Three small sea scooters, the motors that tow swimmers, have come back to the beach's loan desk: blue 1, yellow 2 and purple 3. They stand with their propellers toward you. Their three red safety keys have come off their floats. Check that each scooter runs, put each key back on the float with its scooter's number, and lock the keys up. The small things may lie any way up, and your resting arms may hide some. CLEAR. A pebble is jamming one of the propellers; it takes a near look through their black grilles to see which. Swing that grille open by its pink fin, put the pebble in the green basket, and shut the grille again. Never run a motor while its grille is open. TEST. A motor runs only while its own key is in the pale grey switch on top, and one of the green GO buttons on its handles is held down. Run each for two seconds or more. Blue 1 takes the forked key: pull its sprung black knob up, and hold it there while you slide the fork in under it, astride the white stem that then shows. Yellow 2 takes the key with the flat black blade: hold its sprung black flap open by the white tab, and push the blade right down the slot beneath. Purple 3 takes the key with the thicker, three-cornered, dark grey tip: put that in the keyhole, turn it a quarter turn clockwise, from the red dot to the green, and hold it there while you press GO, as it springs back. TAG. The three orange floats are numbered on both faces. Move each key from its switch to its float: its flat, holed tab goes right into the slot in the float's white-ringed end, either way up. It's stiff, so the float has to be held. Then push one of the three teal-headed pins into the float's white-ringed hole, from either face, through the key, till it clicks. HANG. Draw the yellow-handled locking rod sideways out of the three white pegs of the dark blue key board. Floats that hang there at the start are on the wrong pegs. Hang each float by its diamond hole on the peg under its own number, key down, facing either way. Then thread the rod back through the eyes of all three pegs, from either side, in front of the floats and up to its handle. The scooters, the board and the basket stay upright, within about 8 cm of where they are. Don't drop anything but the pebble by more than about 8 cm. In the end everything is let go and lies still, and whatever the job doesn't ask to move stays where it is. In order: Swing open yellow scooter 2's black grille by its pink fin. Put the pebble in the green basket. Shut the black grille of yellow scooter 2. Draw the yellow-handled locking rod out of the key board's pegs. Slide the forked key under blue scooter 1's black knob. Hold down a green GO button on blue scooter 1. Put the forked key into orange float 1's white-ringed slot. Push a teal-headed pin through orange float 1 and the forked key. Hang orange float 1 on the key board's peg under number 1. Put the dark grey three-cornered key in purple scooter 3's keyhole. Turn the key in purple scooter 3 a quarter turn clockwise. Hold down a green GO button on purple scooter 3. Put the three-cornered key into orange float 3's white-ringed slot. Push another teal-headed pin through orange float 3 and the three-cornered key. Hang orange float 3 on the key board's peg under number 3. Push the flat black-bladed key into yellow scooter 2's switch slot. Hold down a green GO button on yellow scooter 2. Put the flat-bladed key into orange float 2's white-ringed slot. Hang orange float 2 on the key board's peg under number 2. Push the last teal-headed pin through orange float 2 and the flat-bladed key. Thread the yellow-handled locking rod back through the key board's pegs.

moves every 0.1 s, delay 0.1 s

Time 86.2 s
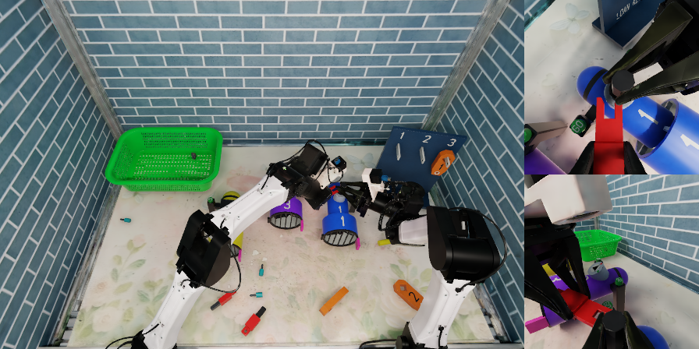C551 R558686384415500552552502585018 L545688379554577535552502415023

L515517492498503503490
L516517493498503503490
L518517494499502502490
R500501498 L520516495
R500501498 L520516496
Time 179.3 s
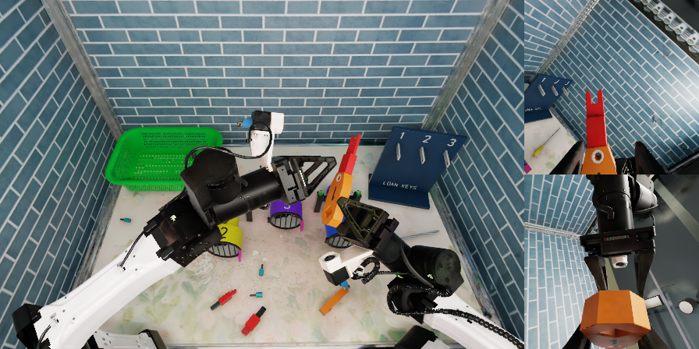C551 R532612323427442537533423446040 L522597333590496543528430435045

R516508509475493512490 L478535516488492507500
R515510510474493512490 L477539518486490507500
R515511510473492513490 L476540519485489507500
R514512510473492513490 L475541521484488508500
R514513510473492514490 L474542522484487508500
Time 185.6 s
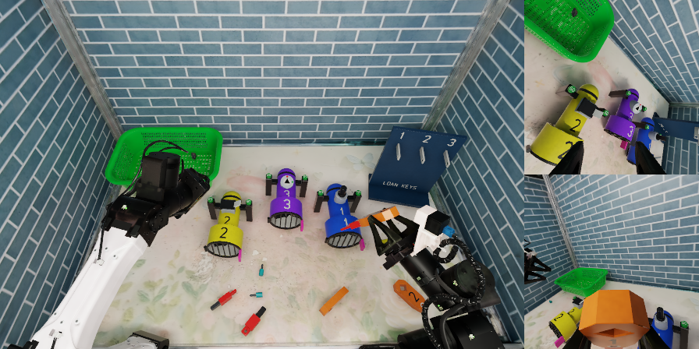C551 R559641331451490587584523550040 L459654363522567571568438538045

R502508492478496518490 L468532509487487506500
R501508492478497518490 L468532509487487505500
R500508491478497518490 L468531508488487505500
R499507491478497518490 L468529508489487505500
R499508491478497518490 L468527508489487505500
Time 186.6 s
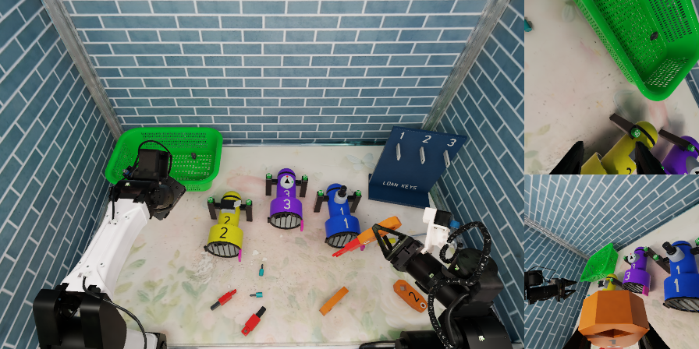C551 R562652328450517585561577520040 L435676370493585551557461572045

R494508490478498518490 L465523508490487506500
R495507490478498518490 L464524508490486506500
R496507490478498518490 L464525507490486506500
R495507490479498518490 L463525506490486506500
R493507489479498518490 L463525505490486506500
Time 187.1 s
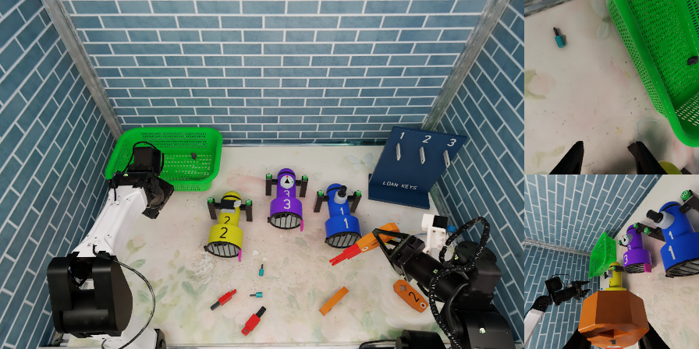C551 R562657326447529580542590495040 L422687373480590539547474585045

R492506488479498518490 L462525505490486506500
R492504489479498518490 L463526505489486507500
R493504489479499518490 L463527504489486507500
R493505489479499519490 L463528503489487507500
R493504489480498518490 L465526501489487506500
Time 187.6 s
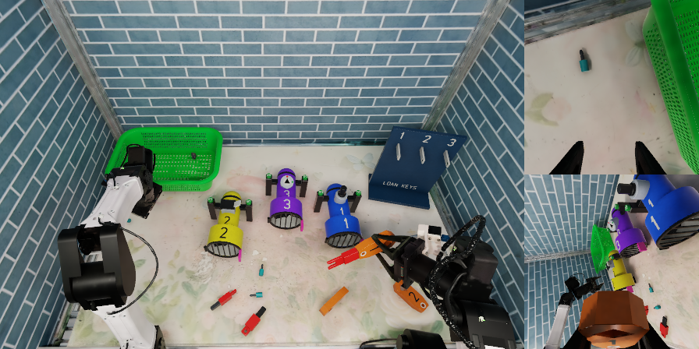C551 R562662324442538572522592468040 L409697377470592525534486593045

R492503489483498516490 L468523500490488506500
R492500490486497514490 L473519499491490506500
R492496491491497510490 L482512497493493505500
R493495492493497509490 L485510496494494504500
R493495493494497508490 L486510496494494504500
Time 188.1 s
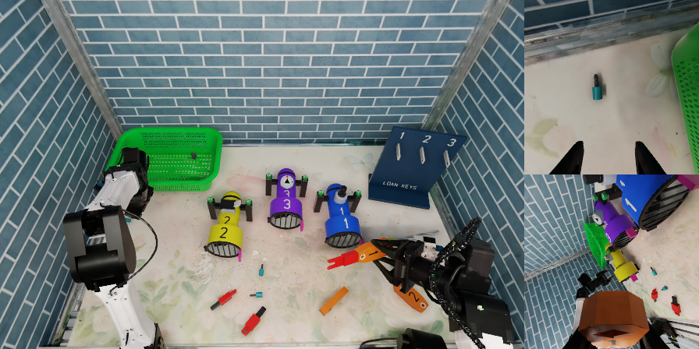C551 R561665323437542565506586450040 L400705379464592514523494597045

R494495493495498507490 L486511497494494503500
R495495494495498507490 L487512496493495503500
R495495494495498506490 L488511496494495503500
R495495495495498506490 L489510496494495503500
R495495495496497506490 L489510496494495503500
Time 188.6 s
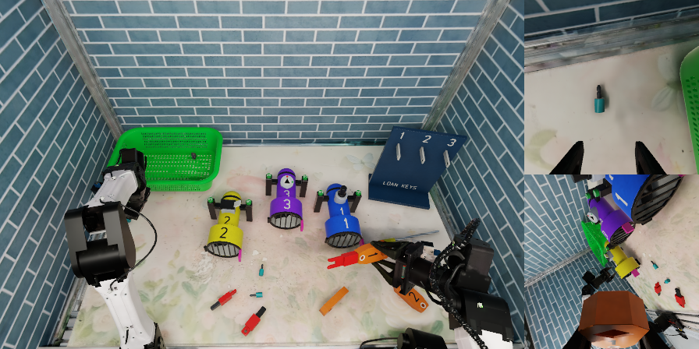C551 R561666322435543563500583444040 L396707379461592511519496598045

R495495494496497506490 L489510496494496503500
R495494495498497505490 L492508495494497503500
R494493495499497504490 L494506494495497502500
R494492495500497503490 L496505495495498502500
R495492495501497502490 L496504495495498502500
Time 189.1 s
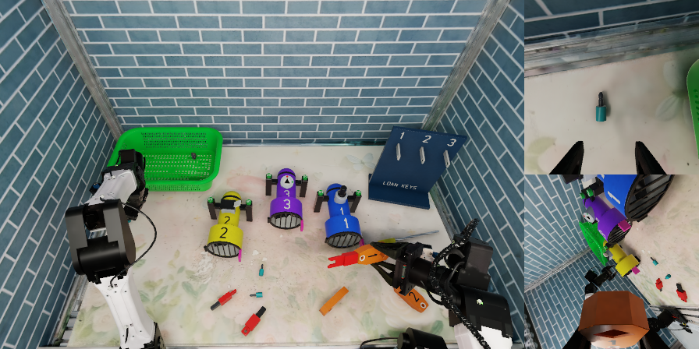C551 R561667322434543561496580440040 L394709380460591509517498598045

R495492496501497502490 L496504495495498502500
R496493496501497502490 L496505495495498502500
R497494497 L497505495496498501500
R498497498 L498504495497499501500
L499501497
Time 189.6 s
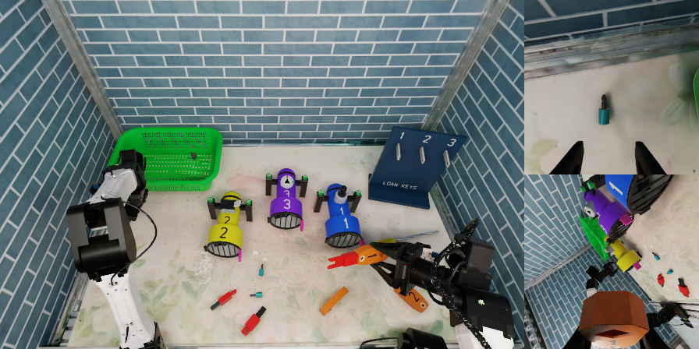C551 R560665321431541560496580440040 L393710379459591506516501599045

hold
hold
hold
hold
L499506501
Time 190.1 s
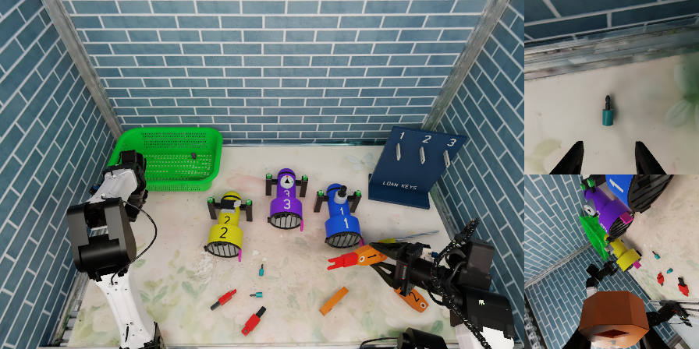C551 R560665321431541560496580441040 L393710378458591504515502599045

L498512501500501499500
L496517501
L495521500
L497521499
L498519500
L499516501
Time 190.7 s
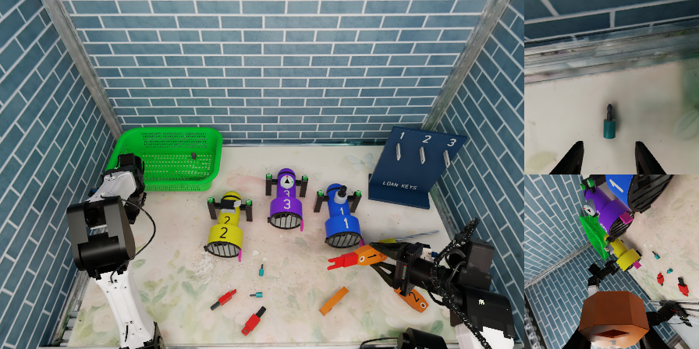C551 R560665321431541560496580440040 L391714378458591503514503599045

L499515501
L499516500
L499516500500502498500
L501513500500503498500
L502510500500503498500
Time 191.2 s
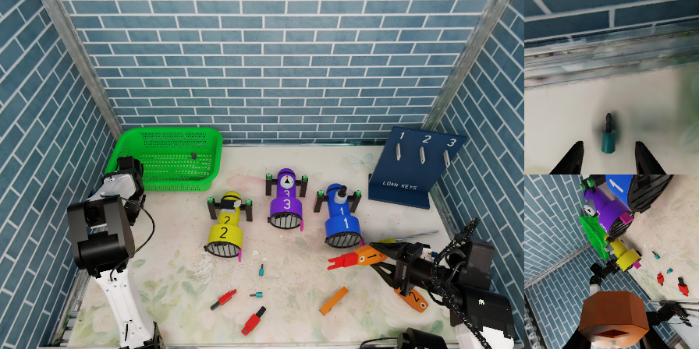C551 R560665321431541560496580440040 L389717379458591504514502599045

L504508500500503498500
L505508500499502498500
L505508499499502498500
L505508499499502498500
L504507499499502498500
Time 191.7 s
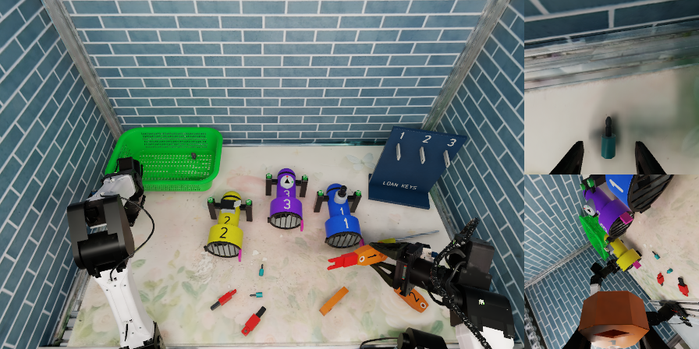C551 R560665321431541560496580440040 L389718379458591504514502599045

L504505500
L503503501
L502501501
hold
hold
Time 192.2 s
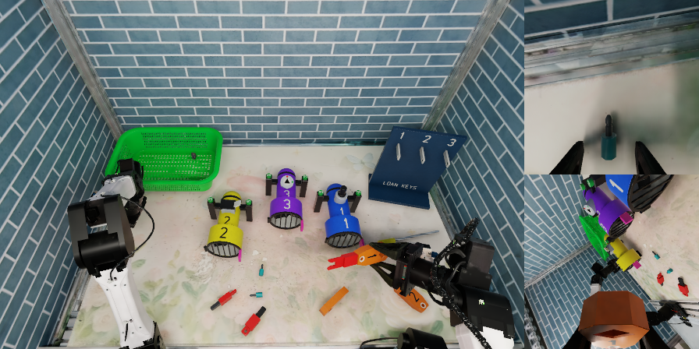C551 R560665321431541560496580440040 L389719378459591504516503599045

hold
R494501507501498498490 L500500500500500500460
R487503513501495496490 L500500500500500500460
R480503519502494495490 L500500500500500500476
R478504524503496496490 L500500500500500500490
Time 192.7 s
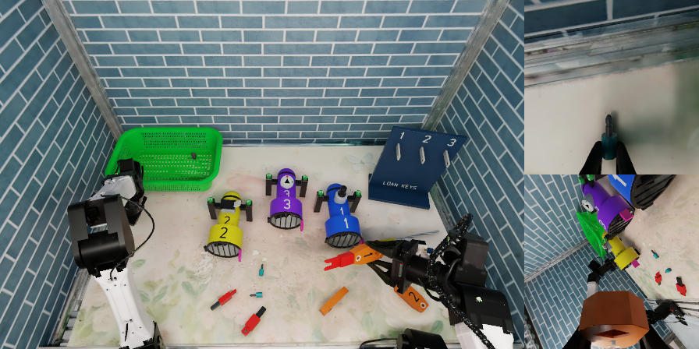C551 R557665322429542556501581441040 L389719378460591504516503599012

R477503527504498496490 L500500500500500500490
R475503529505500497490 L500500500500500500490
R473505529506501497490 L500495500
R471505529507502498490 L500491500
R470503528508502498490 L504480499501501500490
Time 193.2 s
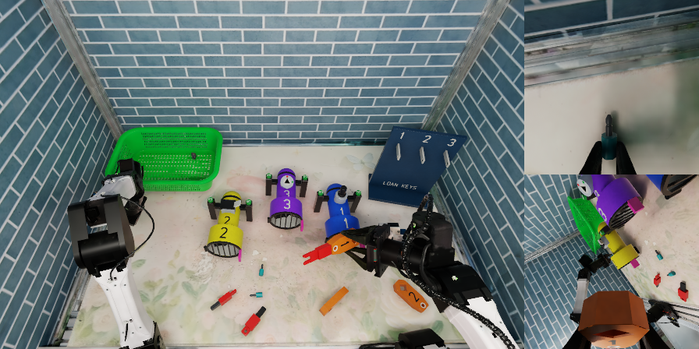C551 R545666330426545549512582444040 L389720378460591504516503599012

R469502528508503499490 L508468499502502499490
R470500526509504499490 L519460495504505497490
R471498524509504500490 L528453492507507495490
R478497520508504501490 L530454494508507495490
R480495519508504501490 L534461489508508493490
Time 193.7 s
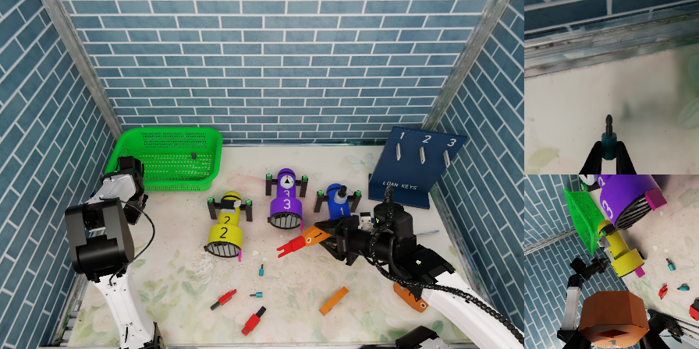C551 R531670338426546549517584448040 L394713376463593507520500598012

R480494517508504501490 L536470486507509492490
R477494516508503501490 L541474481507510491490
R483491514507503502490 L531475489507508493490
R483488515508503503490 L531473490509508493490
R481487515508503503490 L532473489510508493490
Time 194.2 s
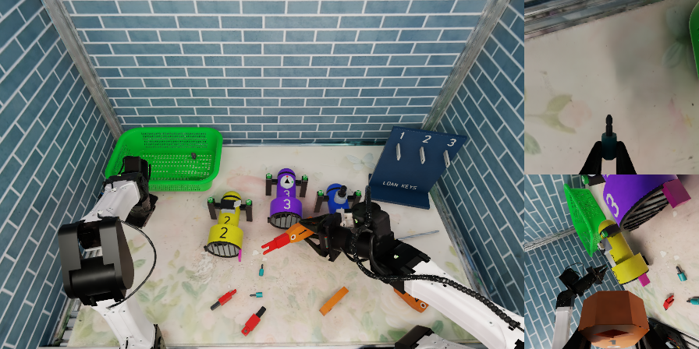C551 R523673342427545551519585452040 L407705371473595516530492595012

R475489514508502502490 L538473484510510492490
R481490512507503502490 L531473492510508493490
R482490512507503502490 L531473493511508493490
R481489513507503503490 L532475490511508492490
R476490514508503503490 L538474485511510491490
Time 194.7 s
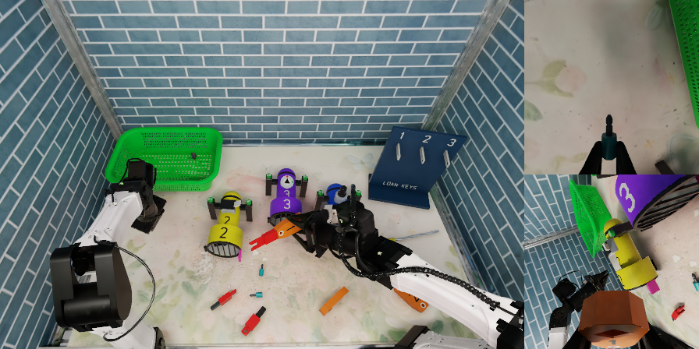C551 R516674345427543553520588456040 L418699364484595525538482591012

R481490512507503503490 L530475491510508493490
R482490512507503503490 L530474492511508493490
R480489513507503503490 L533476488511508492490
R475490513508502503490 L539475483511509491490
R480491510506502503490 L530475489511507492490
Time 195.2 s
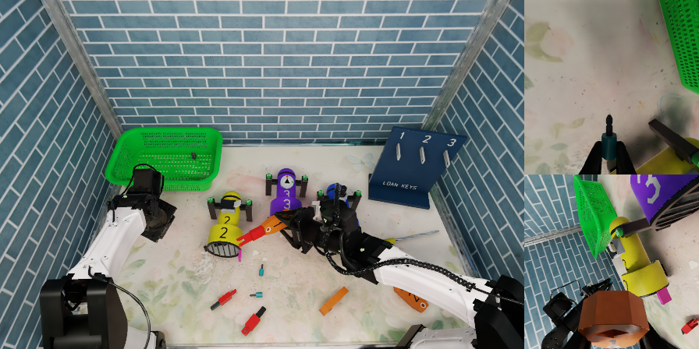C551 R507674348427541555520589460040 L431693358495594534546471584012

R481491510507503503490 L529474490511507491490
R480490511507503503490 L532477487510507490490
R475491512508502503490 L538475483511509489490
R481492509506502503490 L531476488510507491490
R481492509507502503490 L530476488510506491490
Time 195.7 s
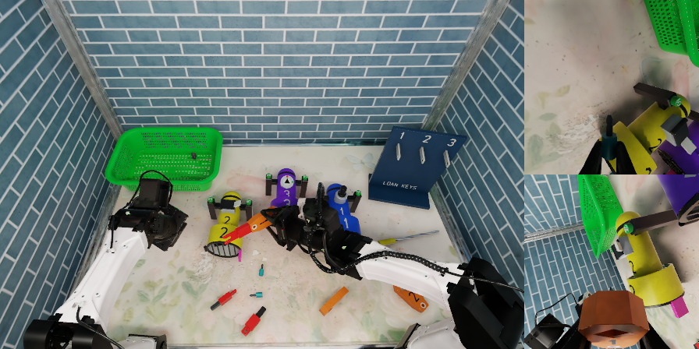C551 R499676351427539556520591464040 L443687352509590543553459574012

R478491509508503503490 L532477486510507490490
R473492510508502503490 L538476482511509488490
R470493510509502503490 L540472482513510487490
R471493510509502503490 L540471484513510486490
R473492510509503504490 L538473486512510486490
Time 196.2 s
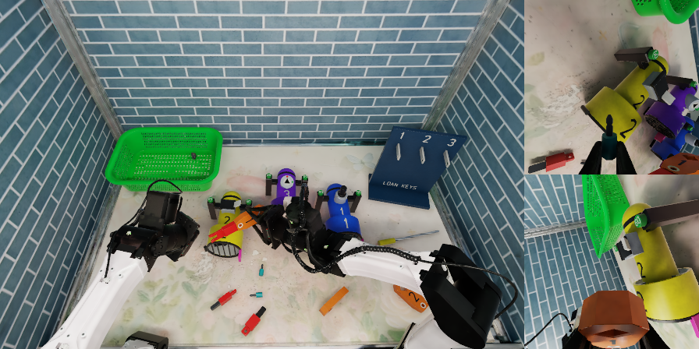C551 R489677353427535558520593468040 L455681344524584549556447564012

R472491508509503504490 L533475491511509487490
R472489507509503504490 L529478495510508488490
R471487508510503505490 L533477495510510486490
R477485507509503505490 L538475494509513484490
R477483504509503506490 L540474496508515483490
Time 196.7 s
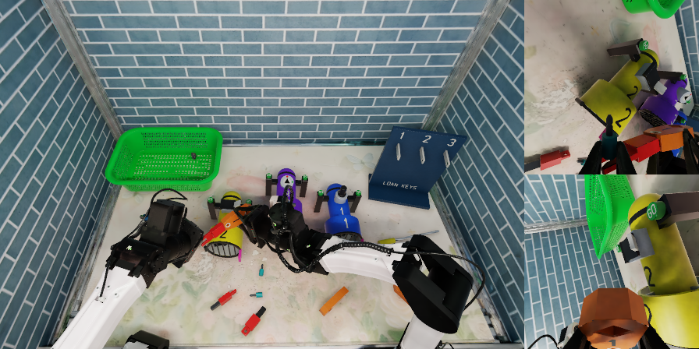C551 R481680355427534559521594472040 L457680342522581555555444561012

R477481501508502507490 L542472498508517482490
R475481500508502507490 L542472499508518482490
R474481498508501508490 L542473499508519482490
R474480496508500508490 L543473500508519481490
R473481495507499508490 L544473501508520481490
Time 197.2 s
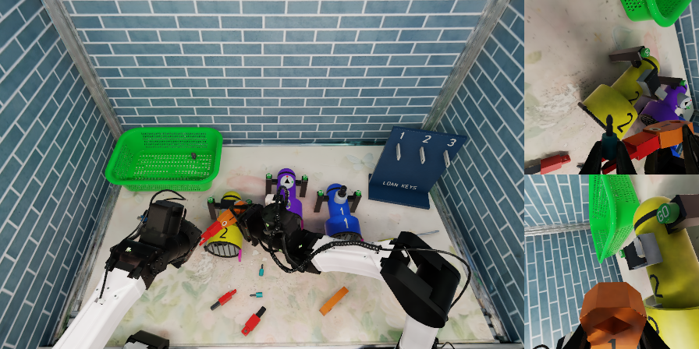C551 R478681358429532563520595475040 L455680342520580556554443562012

R473480493507498508490 L545474501508520481490
R472480491507497508490 L546474501508521481490
R474480489506496508490 L547473499507521481490
R476479488506496508490 L548473497507521480490
R477479487505495508490 L549472497507521480490
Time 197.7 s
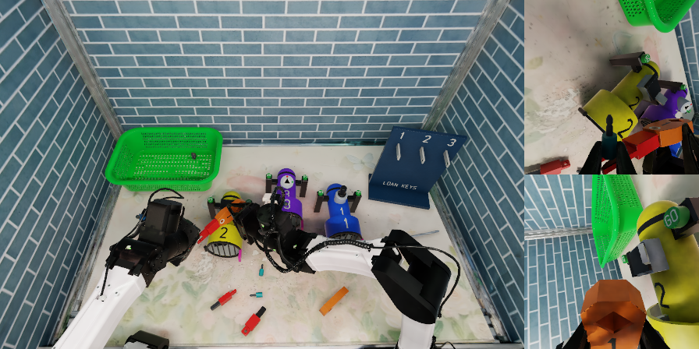C551 R476682360432530566520595477040 L454681344518580556554444563012

R477478486505495508490 L549472497508521480490
R477478486505494508490 L549472496507521480490
R477479486505494508490 L548472496507521480490
R477479486505494508490 L548472496507521480490
R477479486505494508490 L548472496507521480490
R483483490504496506490 L534478498506516485490
R489488494503498504490 L519484499505511490490
R490490495502498504490 L516486500504510491490
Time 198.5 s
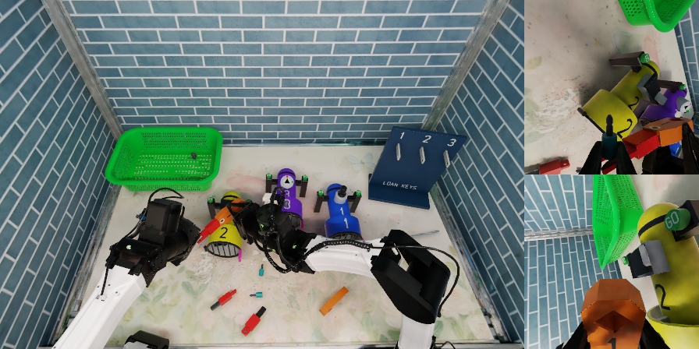C551 R476682360432530567520595477040 L454681344519580556554443562012

R495494498501499502490 L503492500503505496490
R499498501501500501490 L493496501502500500490
R501500502500500500490 L488499501501498502490
R501498501 L487497501
R501496501 L487495500
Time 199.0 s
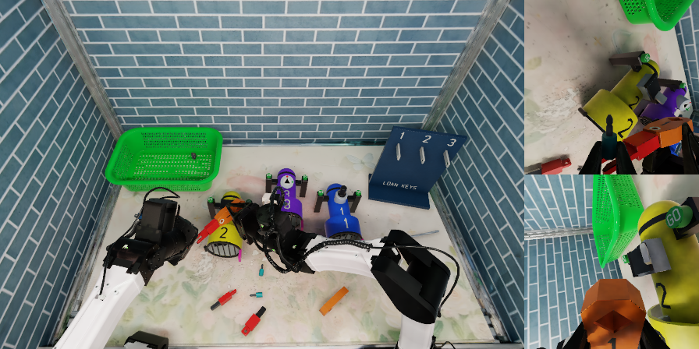C551 R476681360432530566520595477040 L453681344521581556554443562012

R500494501 L491489497
R500491501 L496483495503501499490
R500489501 L499477494504502499490
R501489501 L499473495505501498490
R502488501 L499471496506501498490
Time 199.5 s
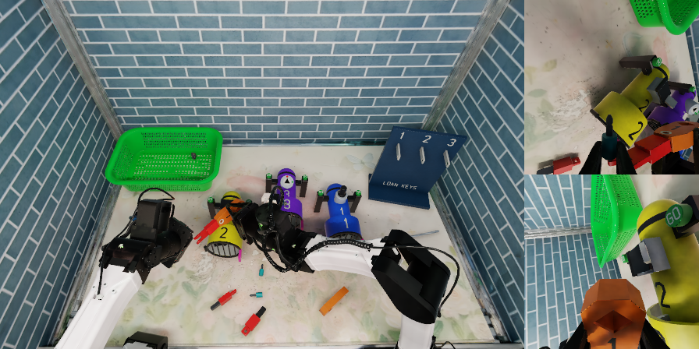C551 R476682360432531566521595476040 L450681342519583553555447565012

R501488501 L499477498505501498490
R501486500 L499479498505501499490
R501485500502501502490 L499478498505500499490
R501484501502501502490 L500476497506500499490
R502483501502501502490 L500475498506500499490
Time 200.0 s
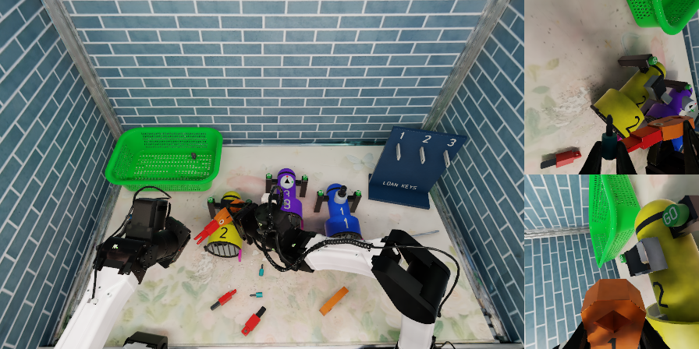C551 R476682360432533566522595476040 L449678341519583552555447565012

R502483502502501503490 L500478499506500498490
R502484501502501503490 L501481500506500498490
R502484501502501503490 L501483500506501498490
R502484500502501503490 L501483501506501498490
R502484501502501503490 L501483501506500498490
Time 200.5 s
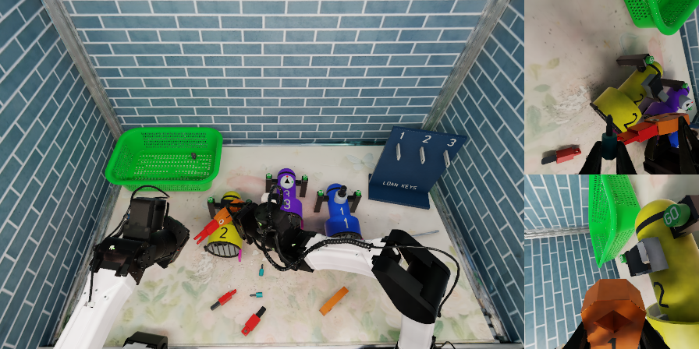C551 R476682360432533566522594476040 L449676340519583553555446564012

R502485501502501502490 L500484502506500499490
R502488501 L500485502505500499490
R501493501 L500489502503500499490
L500495501
R501502501
